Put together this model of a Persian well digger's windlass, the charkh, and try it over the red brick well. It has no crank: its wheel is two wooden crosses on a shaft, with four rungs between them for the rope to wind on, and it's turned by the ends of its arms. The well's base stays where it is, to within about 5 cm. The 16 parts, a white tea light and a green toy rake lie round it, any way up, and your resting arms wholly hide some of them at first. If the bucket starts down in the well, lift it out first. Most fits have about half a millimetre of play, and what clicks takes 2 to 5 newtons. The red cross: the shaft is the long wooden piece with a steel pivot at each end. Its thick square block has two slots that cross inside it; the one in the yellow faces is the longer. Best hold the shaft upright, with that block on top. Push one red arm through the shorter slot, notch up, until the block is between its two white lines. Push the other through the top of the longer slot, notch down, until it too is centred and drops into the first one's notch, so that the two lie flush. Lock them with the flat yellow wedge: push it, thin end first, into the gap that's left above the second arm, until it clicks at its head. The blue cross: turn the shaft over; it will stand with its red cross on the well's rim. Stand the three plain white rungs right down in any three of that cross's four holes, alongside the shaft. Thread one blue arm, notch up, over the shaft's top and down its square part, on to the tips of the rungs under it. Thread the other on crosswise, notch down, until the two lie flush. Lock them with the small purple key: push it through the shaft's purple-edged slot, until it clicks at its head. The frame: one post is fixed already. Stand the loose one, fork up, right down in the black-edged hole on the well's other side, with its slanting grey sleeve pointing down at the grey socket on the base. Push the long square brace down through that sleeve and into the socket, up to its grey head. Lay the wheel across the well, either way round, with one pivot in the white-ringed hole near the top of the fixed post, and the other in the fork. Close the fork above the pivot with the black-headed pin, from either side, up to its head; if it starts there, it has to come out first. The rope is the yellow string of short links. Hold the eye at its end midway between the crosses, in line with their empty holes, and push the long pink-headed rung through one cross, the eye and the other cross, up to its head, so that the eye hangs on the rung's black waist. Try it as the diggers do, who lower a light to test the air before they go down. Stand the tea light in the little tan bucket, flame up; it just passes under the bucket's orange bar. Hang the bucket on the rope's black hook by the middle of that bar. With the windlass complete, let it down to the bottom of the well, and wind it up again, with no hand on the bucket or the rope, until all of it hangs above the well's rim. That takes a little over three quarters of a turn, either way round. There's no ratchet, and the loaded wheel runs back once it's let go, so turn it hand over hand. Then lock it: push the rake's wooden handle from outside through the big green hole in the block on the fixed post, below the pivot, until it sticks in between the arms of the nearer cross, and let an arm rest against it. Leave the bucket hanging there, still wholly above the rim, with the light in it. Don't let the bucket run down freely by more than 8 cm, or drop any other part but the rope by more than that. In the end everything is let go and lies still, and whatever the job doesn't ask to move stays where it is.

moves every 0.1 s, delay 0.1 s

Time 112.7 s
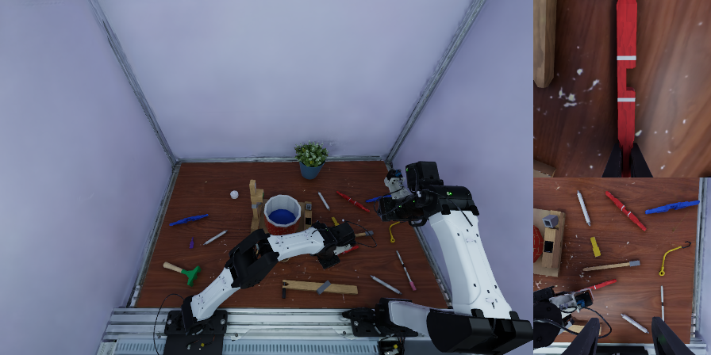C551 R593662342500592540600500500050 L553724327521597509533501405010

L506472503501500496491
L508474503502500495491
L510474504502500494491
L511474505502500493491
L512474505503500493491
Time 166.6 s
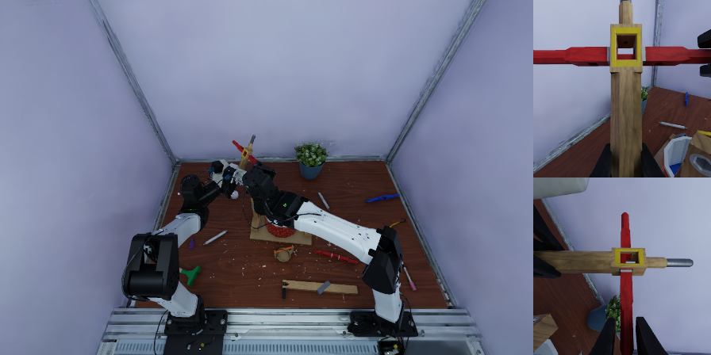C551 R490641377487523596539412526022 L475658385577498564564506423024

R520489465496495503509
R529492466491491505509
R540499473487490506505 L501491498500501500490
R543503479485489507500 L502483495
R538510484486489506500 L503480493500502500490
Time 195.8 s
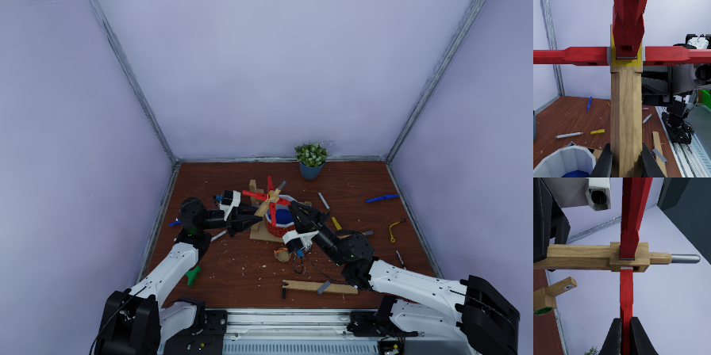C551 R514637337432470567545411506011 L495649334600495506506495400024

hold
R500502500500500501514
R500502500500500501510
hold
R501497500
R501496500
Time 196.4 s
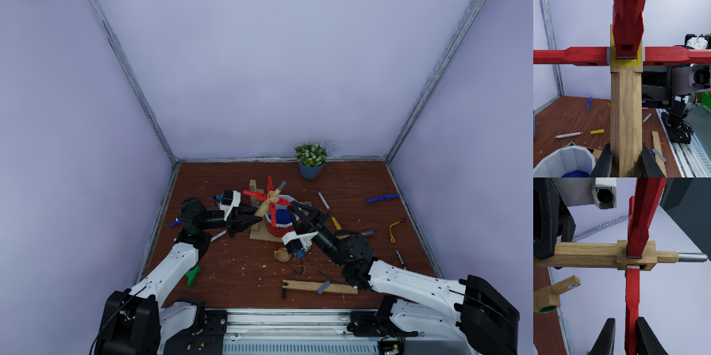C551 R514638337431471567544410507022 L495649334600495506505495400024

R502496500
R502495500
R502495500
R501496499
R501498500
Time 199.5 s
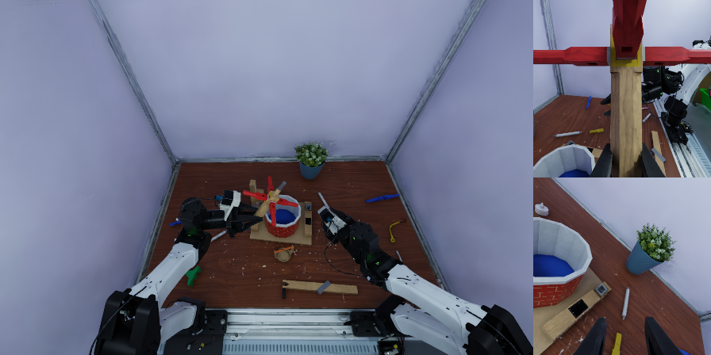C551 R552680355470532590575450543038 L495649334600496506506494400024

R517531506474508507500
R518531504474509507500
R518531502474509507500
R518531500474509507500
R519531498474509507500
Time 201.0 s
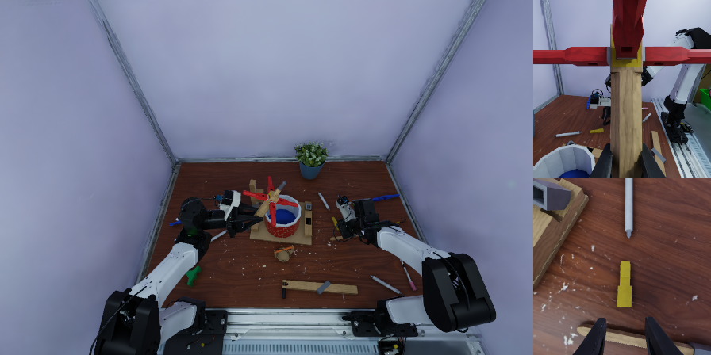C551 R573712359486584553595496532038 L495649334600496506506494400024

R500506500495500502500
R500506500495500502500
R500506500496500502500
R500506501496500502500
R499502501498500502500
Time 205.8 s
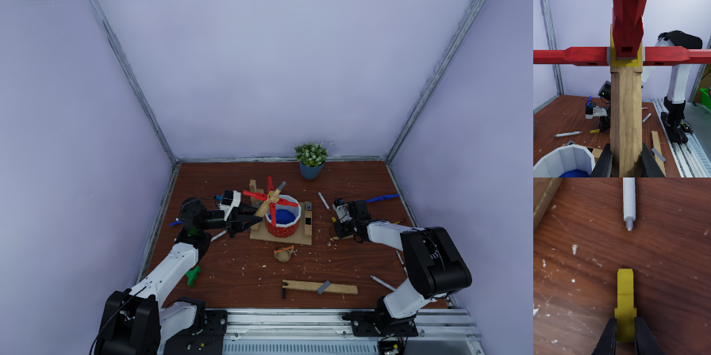C551 R572725363485586548596500530018 L495649334600496506506494400024

R501491498498500500490
R501482496
R501474497
R500467502501500501490
R499472505
R500481504
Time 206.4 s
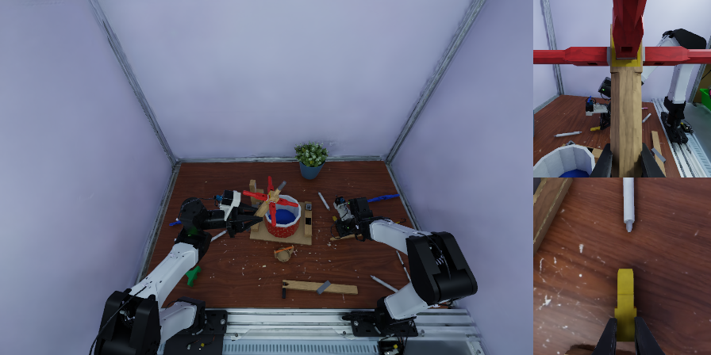C551 R573720362485587547596500529018 L495649334600496506506494400024

R501489501
R501490502
R500489504
R500489505
R499489505
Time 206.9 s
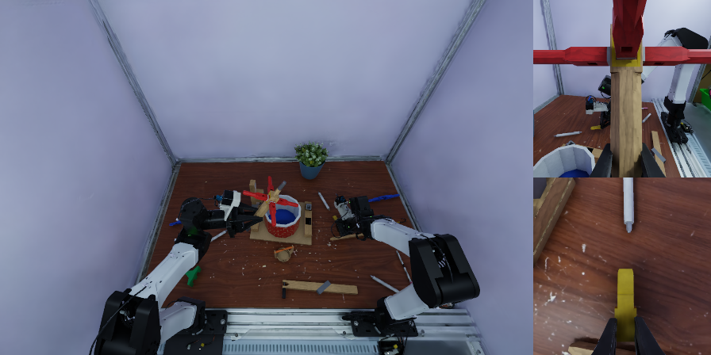C551 R573718362485588546596500529018 L495649334600496506506494400024

R499492504
R499496502
hold
hold
hold
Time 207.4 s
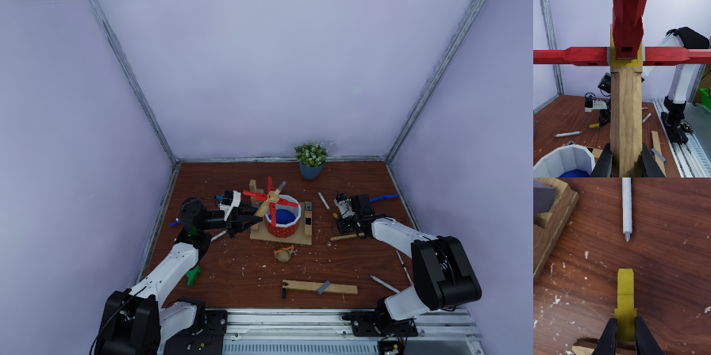C551 R572716363485587548596500529018 L495649334600496506506494400024

hold
R499489498500498500490
R498478497499497501490
R496467494500493502490
R494463491499490503490
R492465485497487503490
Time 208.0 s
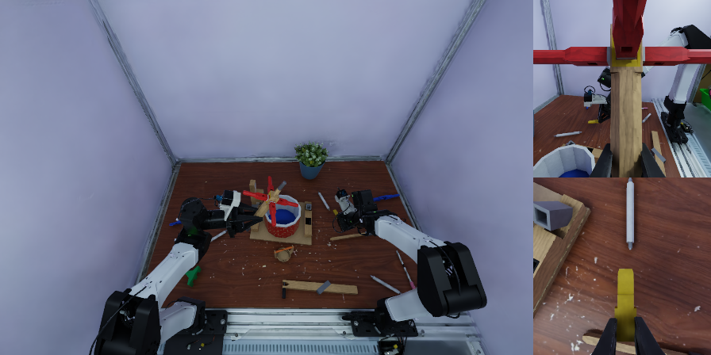C551 R571708364482585549595502533018 L495649334600496506506494400024

R490468481496485504490
R487468479496483504490
R485468478496482505490
R482465478497481506490
R481464477497480507490
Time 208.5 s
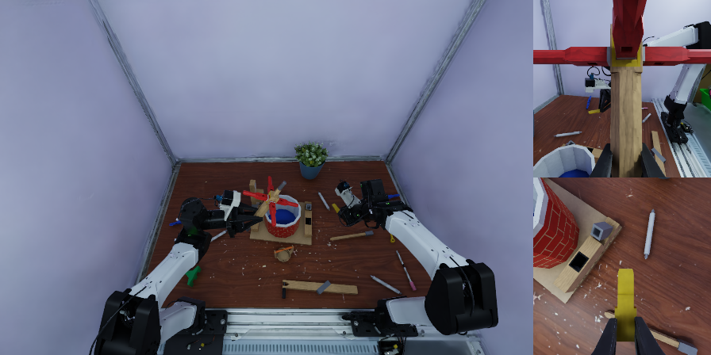C551 R567691360469583545587506548019 L495649334600496506506494400024

R479462476497479507490
R477460476498479508490
R475459475498478509490
R473458473498476509490
R470457472499475510490
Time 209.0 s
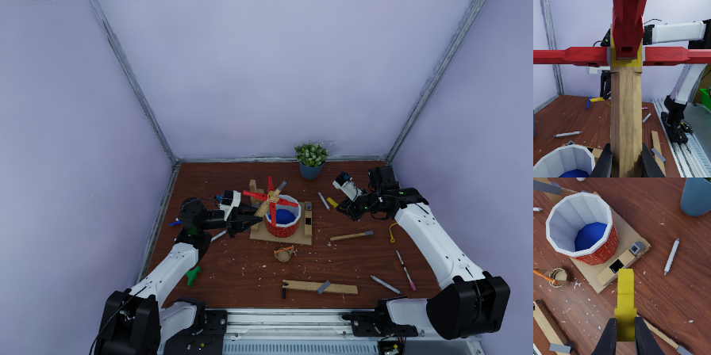C551 R559672355452579538573512567019 L495649334600496506506494400024

R468457472499474511490
R465463472498473511490
R464465473498472511490
R464468474499472511490
R464470475499472511490
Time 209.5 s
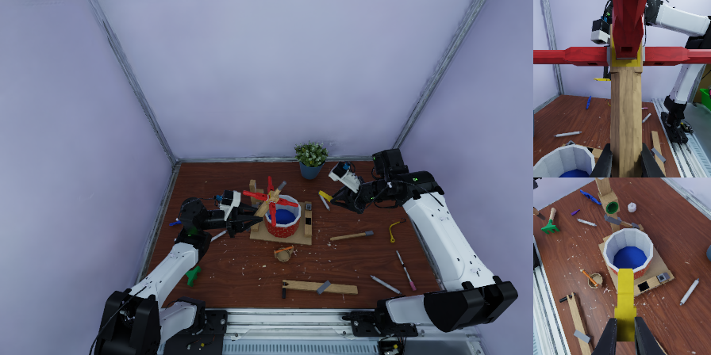C551 R548651349433569527548514587019 L495649334600496506506494400024

R463476476500472510490
R462480478500472510490
R462488479501473508490
R465494482501475507490
R473499485500481505490
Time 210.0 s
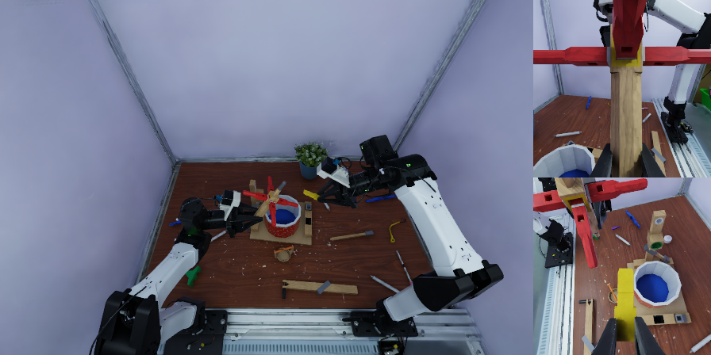C551 R534639343421560506516511598019 L495649334600496506506494400024

R477502489500486503490
R480504491499489502490
R480504493499491501490
R483505496499492501490
R486505497498494501490
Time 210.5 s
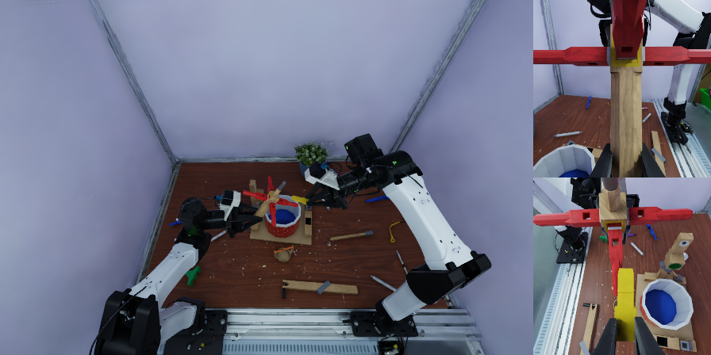C551 R525638339419558496500507600019 L495649334600496506506494400024

R488504498498496501490
R488504499498496501490
R487503500498497501490
R487502501498497501490
R489504502498498500490
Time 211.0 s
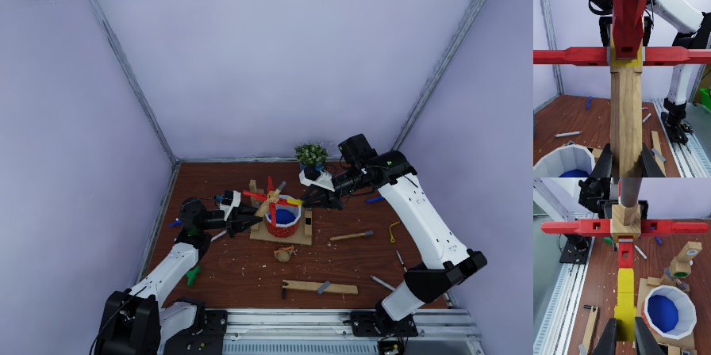C551 R522637337419558493495505600019 L495649334600496506506494400024

R492505503
R494506503497499500490
R496507504497500500490
R496507504497500500490
R496507504497500500490
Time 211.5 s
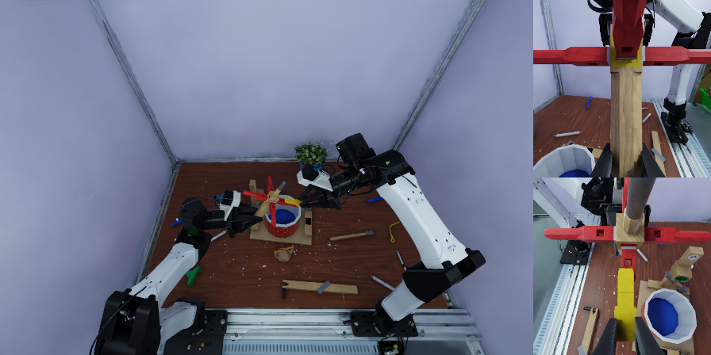C551 R521637337419558492494505600018 L495649334600496506506494400024

R496507503497500500490
R497506501497499500490
R498504500
R499502499
R500501498
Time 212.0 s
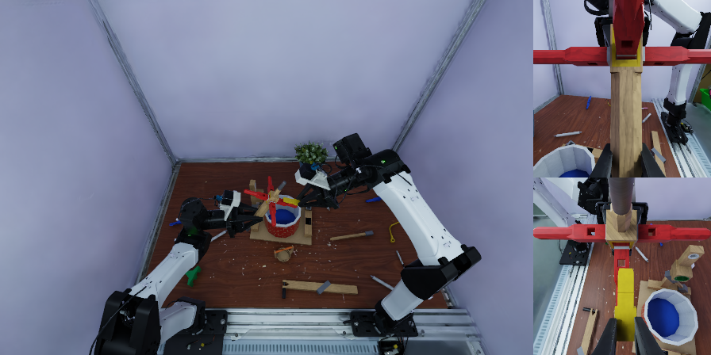C551 R520638338419558491494507600018 L495649334600496506506494400024

R500500497
R500500498
R500500498
hold
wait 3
R498498498500500502490
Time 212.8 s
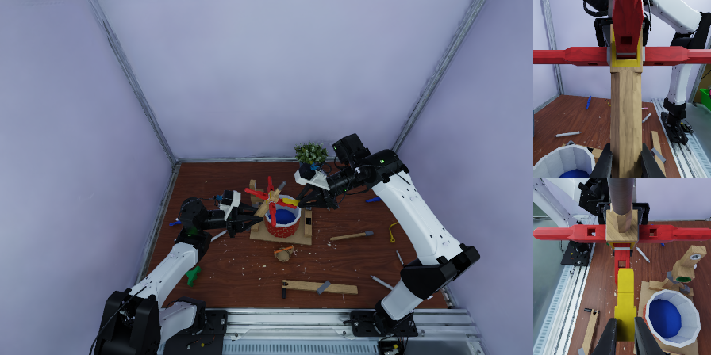C551 R519638338419557490494508600018 L495649334600496506506494400024

R495496497501501504490
R493494498501501504490
R492489498503501504490
R490488499503500503490
R490488499503500503490
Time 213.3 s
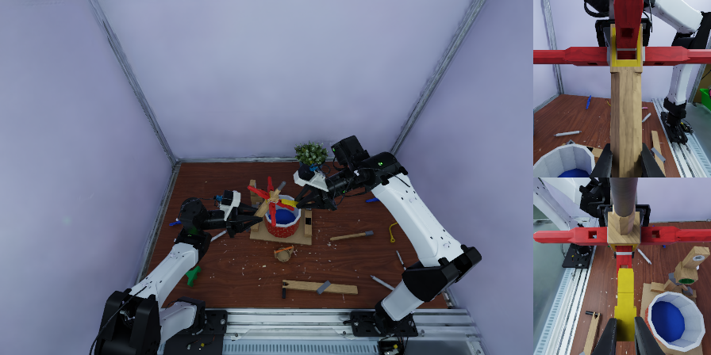C551 R518639337418556490494509599018 L494649334600496506506493400024

R491489499503499502490
R493491499503500502490
R495493501
R498495503
R498495502
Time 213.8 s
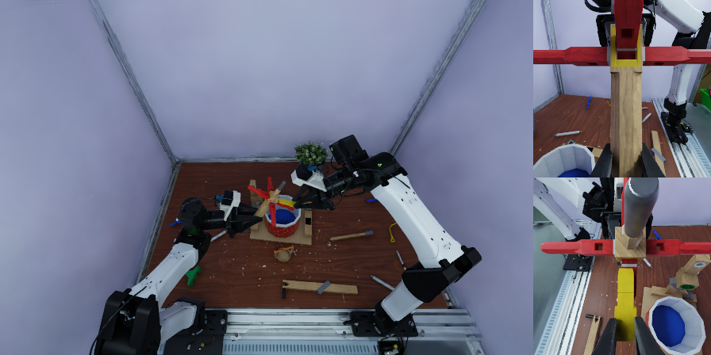C551 R516637336417555490493508599018 L494649334600496506506493400024

R498495502
R498496502
R499496502
R500497501
R500498501
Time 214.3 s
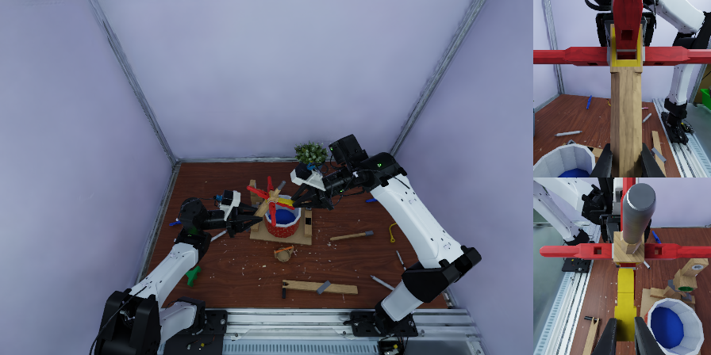C551 R516637337416554490493507600018 L494649334600496506506493400024

R501498500
R501498500
R502499500
hold
hold
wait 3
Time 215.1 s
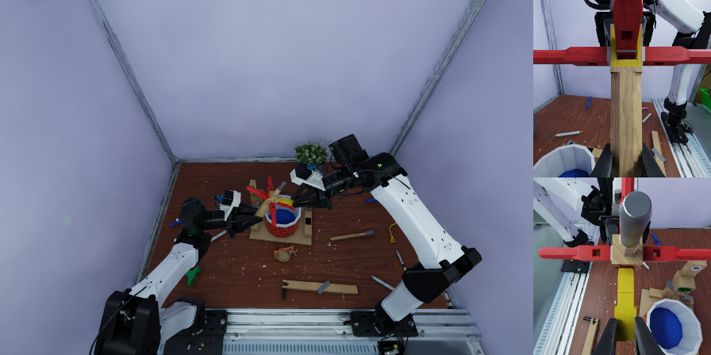C551 R515636337416554491494506600018 L495649334600496506506493400024

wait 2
R499499501500500500508
R498499501
R497498501
R496499501
R495500500
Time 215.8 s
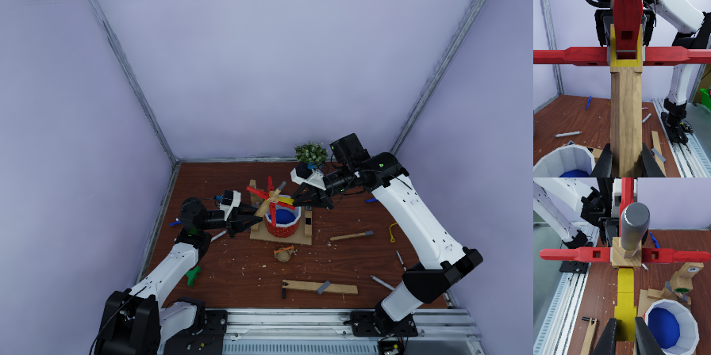C551 R515635337416554492494505600019 L495649334600496506506494400024

R494501501
R493502501
R492501501
R493502501 L500502500
R493503502 L500502501
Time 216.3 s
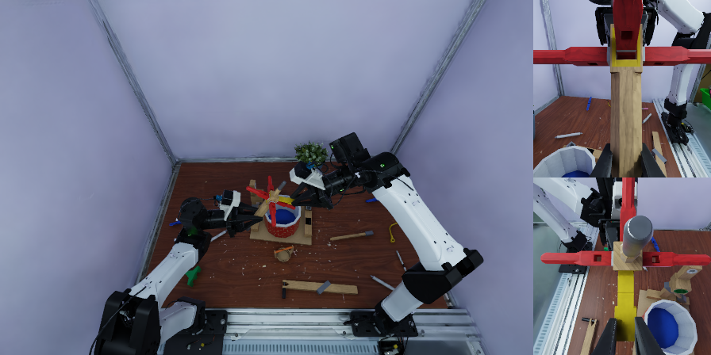C551 R515634336416555493495504600019 L495648334600495506506495400024

R494503502 L500503501
R494503502 L500503501
R494503503 L500503501
R494503503 L500503501
R495504502 L500503501
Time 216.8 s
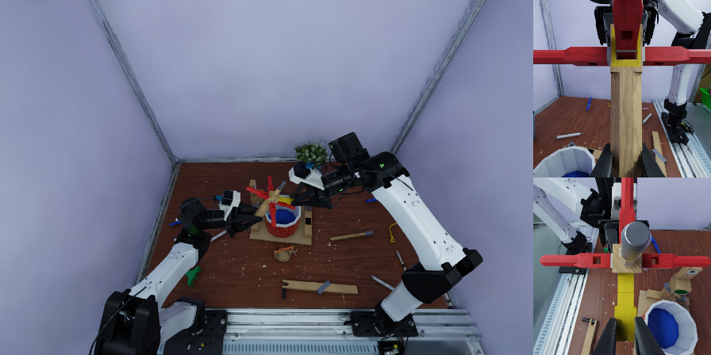C551 R514634337417555493495504600019 L495648334600495506505495400024

R497504501 L500502501
R499502501
R499502501
R499502501
R500502500
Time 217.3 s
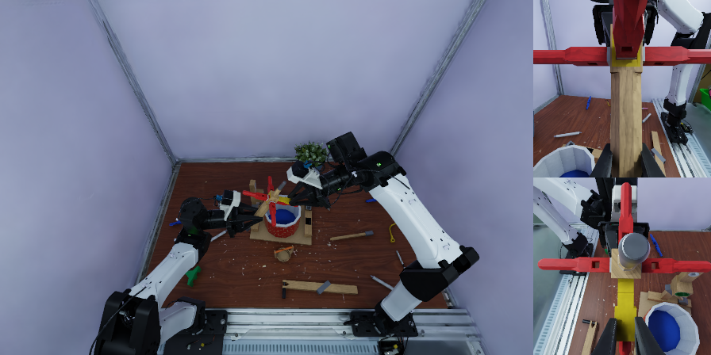C551 R513634337416554492494505600019 L495649334600496506505494400024

R500502500
R501502500
R501502500
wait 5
R498500500
R495498500
R492496500 L500500499500500501490
R490495500499500501500
R489492499500499502500 L501502499499500501490
R489489498502499503500 L501501498498501501490
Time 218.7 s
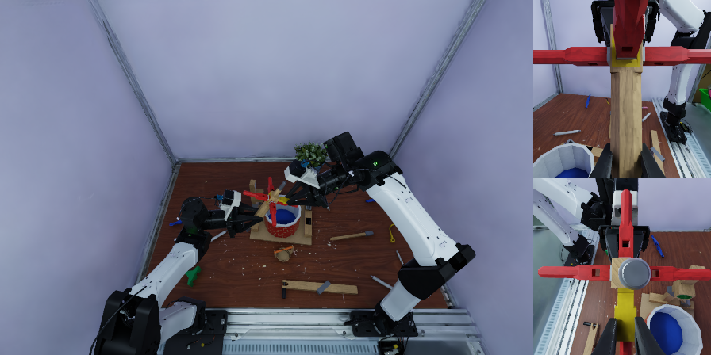C551 R511634337416554491494507600019 L495650334600496506506492400024

R487485497503498504500 L501502498
R485482497504497505500 L502503497497502501490
R484479496505496506500 L502504496496502501490
R484478495506496507500 L502505496495503501490
R488478494506496507500 L503507495495503501490
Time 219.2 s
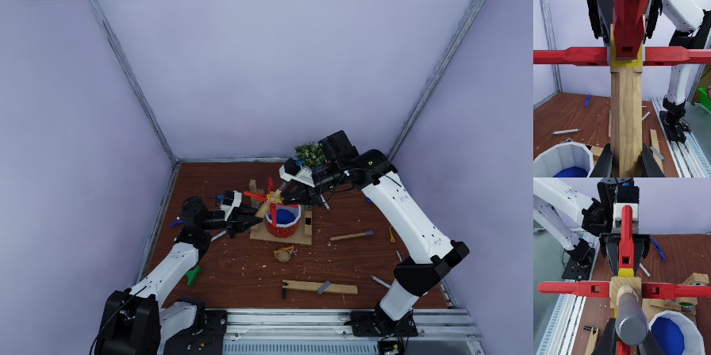C551 R508633337416553489492508599019 L495650334600497505505492400024

R488477494507496508500 L503508495494503501490
R489478494507496508500 L503508496494503501490
R490479494507496507500 L503508496494503501490
R491483495506497506500 L503506497496502501490
R493486496505498504500 L502504498497501501490
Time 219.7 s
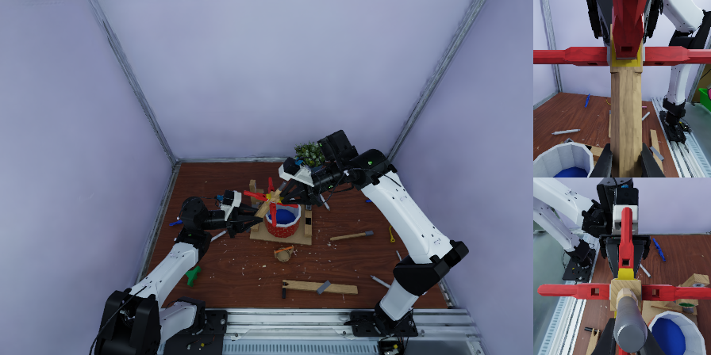C551 R508633337416553490493509599019 L495650334600497506505492400024

R493486496505498504500 L502504498497501501490
R495488497505498503500 L502502498498501500490
R496491497504499502500 L501500499499501500490
R497492498504499501500 L501499499500500500490
R498494498503500500500 L500498500
R500496499503501499500 L500496500502499499490
R500496499 L500496500
R500496499 L500496500
R499496499 L500496500
R500496499 L500496500
R500497499 L500496500
R500498499 L500497500
L500498499
hold
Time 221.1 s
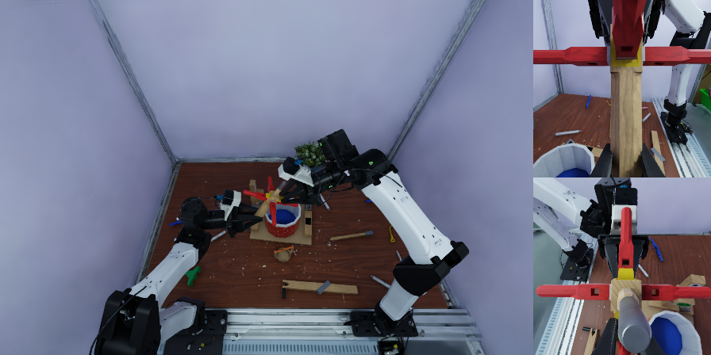C551 R508632337416553491494507600019 L495649334600496506506492400024

hold
hold
hold
hold
R500500499499500500514
R500500500499500500510
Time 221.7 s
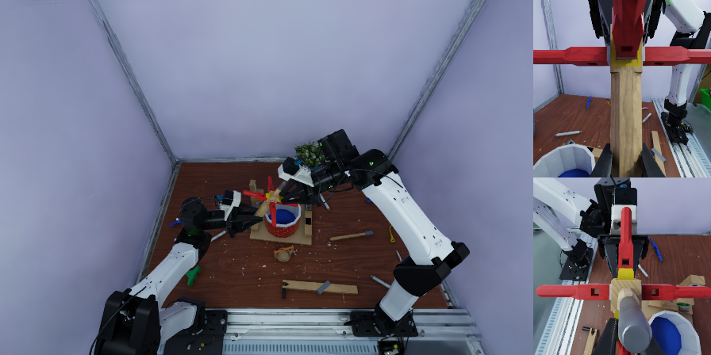C551 R507632337416554492494506600021 L495649334600496506506493400024

R501500500499500500505
R501500502 L500503500
R501499502 L500504501497501501490
R501499502 L500504501
R501499502 L500504501
L500503501
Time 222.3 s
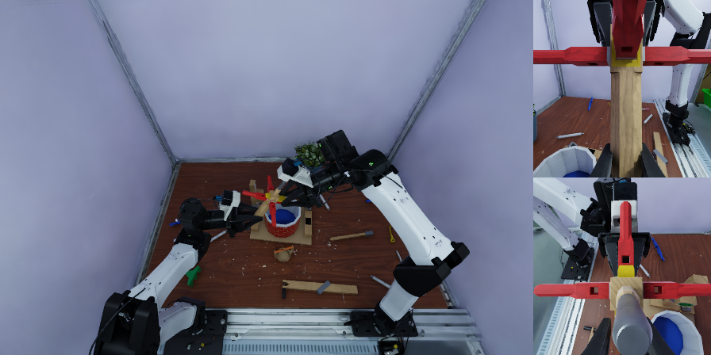C551 R507632336416554491494507600029 L495648334600495507507495400024

L500503501
L500502501
hold
hold
hold
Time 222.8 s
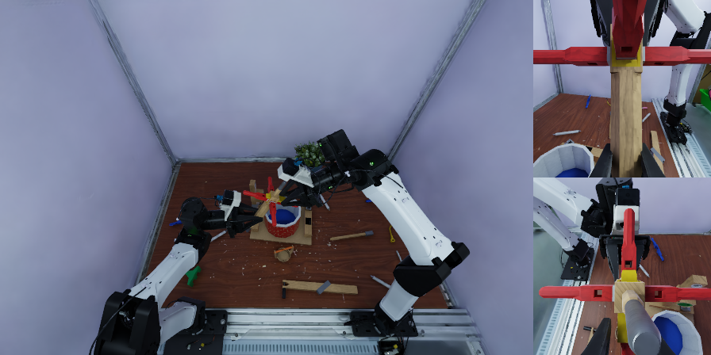C551 R507632336416554491494507600029 L495650334600496506506492400024

L500498500
L500498500
L500498500
hold
hold
hold
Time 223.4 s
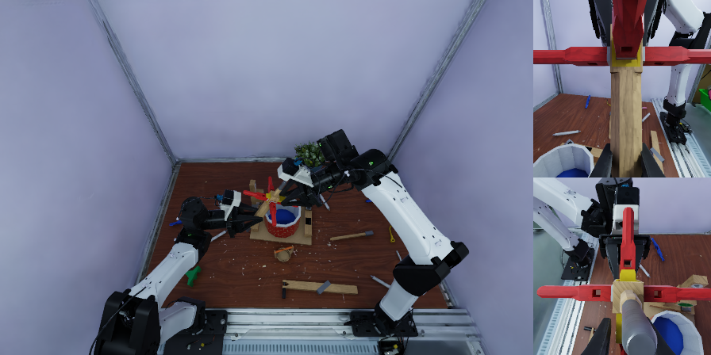C551 R507632336416554491494507600029 L495649334600496506505492400024

hold
R508495500
R516491500
R522487504502500500500
R523487505503500499500
R519487503507500499510
R515488500510500498510
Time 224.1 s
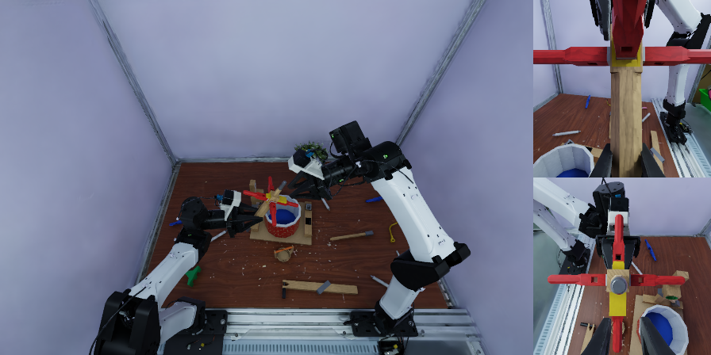C551 R514626340415553495496503600031 L495649334600496506505492400024

R510493494515502495506
R508496493520505493500
R507501491523508491500
R504500490526509492500
R502500494527509493500
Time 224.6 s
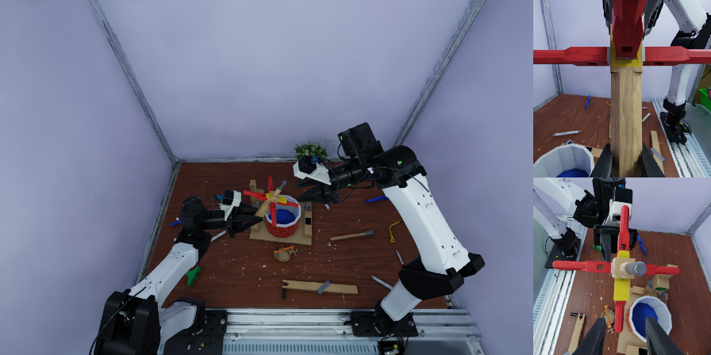C551 R517626336419558505498488599039 L495649334600496506505492400024

R502502500527510494500
R502504504526511495500
R502505504526511496500
R503504504526511498500
R504501504527511500500
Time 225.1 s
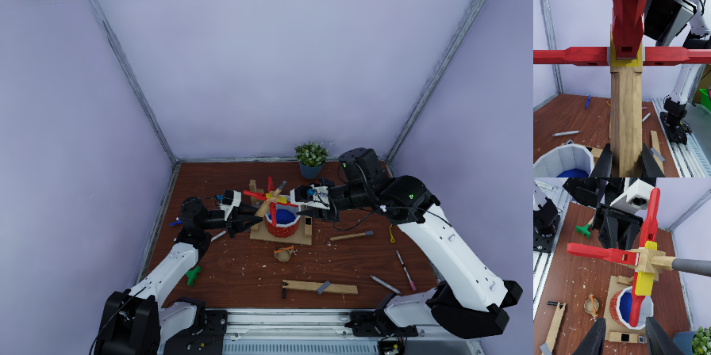C551 R518631330425562524500463593039 L495649334600496506505492400024

R505500505527510501500
R505499505527510502500
R506499506527510502500 L503495500498500501490
R507500505527509503500 L505491499495500501490
R509500506528509503500 L511494499488500504490
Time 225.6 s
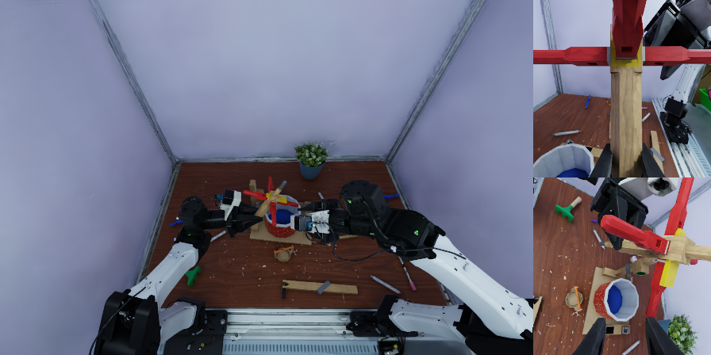C551 R520638325429557543502442581039 L495649334600496506505492400024

R510499506528509504500 L517502498483500506490
R510499506527509504500 L520514499478499509490
R511498506527509505500 L520524500474498512490
R512500506526510505500 L519528501473498515490
R514500506526510505500 L518529501474498517490
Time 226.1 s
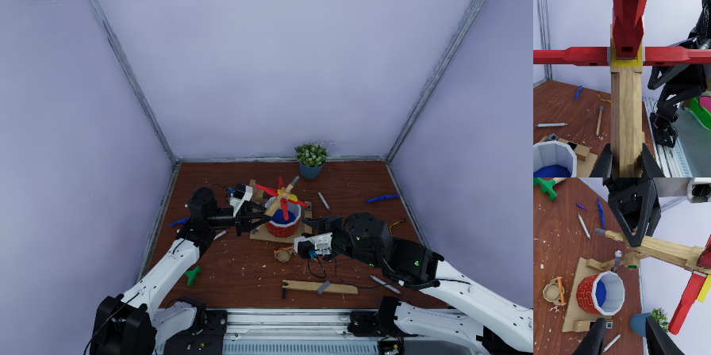C551 R523646322432545558503423564039 L502648333600505505506475403024

R515500506526510505500 L516529501475498518490
R516500507526510505500 L514529498475499518490
R517502506525511505500 L512526497477499518490
R517502506525511505500 L511523496478500517490
R518503507524511505500 L511519495479501517490
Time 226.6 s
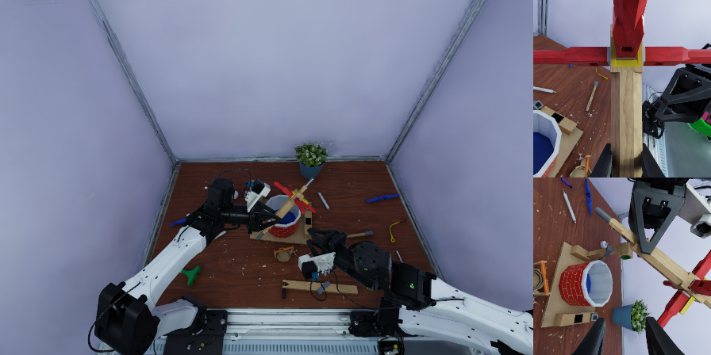C551 R527656321435531570503409542039 L509654334597526503515452413024

R519503508523512505500 L511517494479501517490
R519501510522512505500 L512515493479502517490
R517500511521512505500 L511515491478502517490
R512495516518511505500 L512515490478502517490
R507491518515510506500 L511515488478502517490
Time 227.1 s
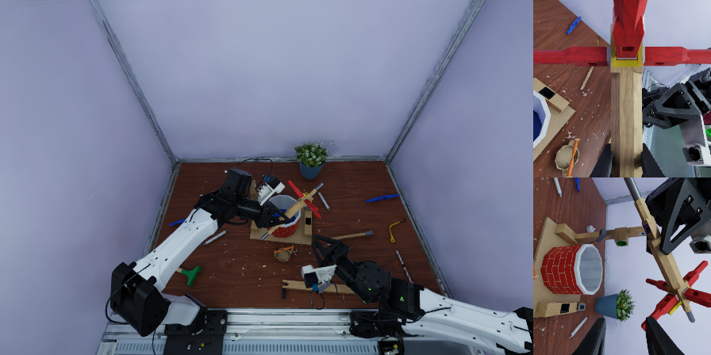C551 R532665322441516579501402521039 L514656334589544495526439425024

R505485515511508507500 L510517483476502519490
R506484510508506507500 L508519481475501519490
R507483505506505508500 L504517482479501515490
R507486503505504507500 L502517482482501512490
R507489502504504506500 L503513484485501510490
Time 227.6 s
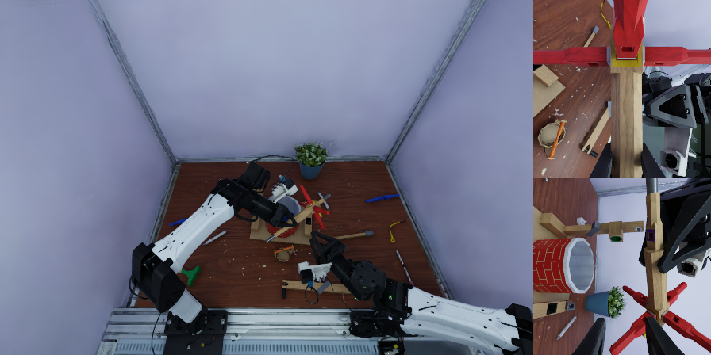C551 R531665326444510582501401513039 L519660331579559483537431438024

R508491502503504505500 L506510486487502509490
R507493502502504504500 L507509487488502507490
R505495502502503503500 L506509488489502506490
R502498501 L506510488489502506490
L507508489490502505490
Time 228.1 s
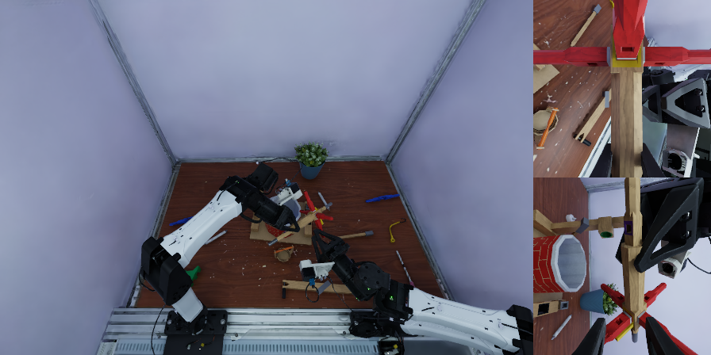C551 R533663326446504584506401509039 L521662328573564476543430443024

L505506490492502504490
L502506491493501503490
L501505493493501502490
L501504494494501501490
L501504494494501501490
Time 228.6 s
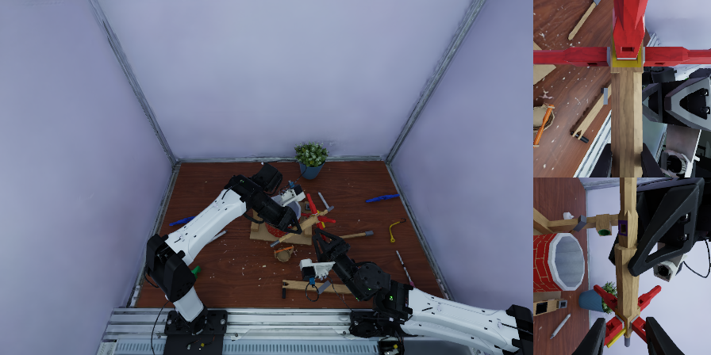C551 R534662327447503585507401509039 L522663327571565474544430445024

L502504494494501501490
L502503495494501501490
L502501495496501500490
L501498496497501499490
L501497496
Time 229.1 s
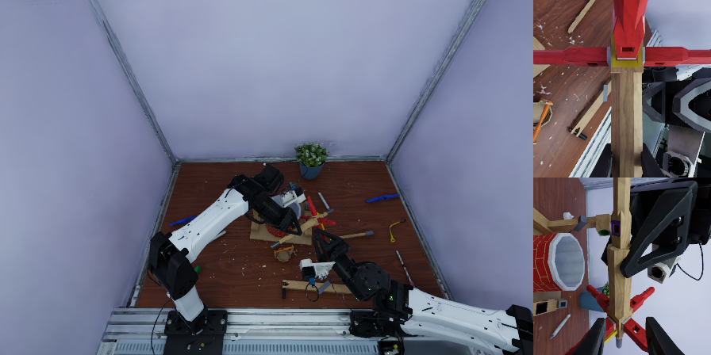C551 R534662327447503585507401509039 L522664326570566471546429447024

L500497497
L500498499
hold
hold
hold
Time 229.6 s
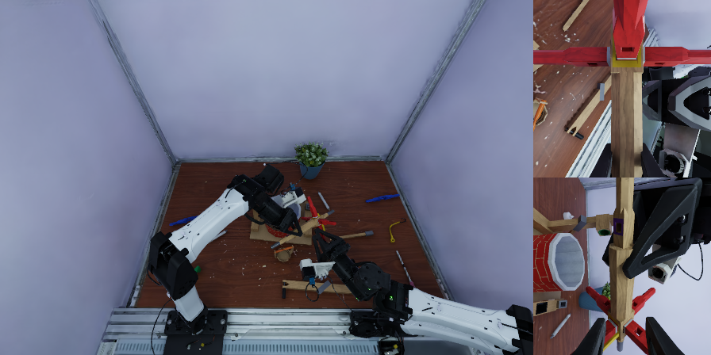C551 R534662327447503585507401509039 L522664325570565470545427448024

R496500502500498501500
R491498505500496502500
R490498508500496503500
R490498511500496503500
R491495510501497504500
R491492508501497505500
R492490506502497505500
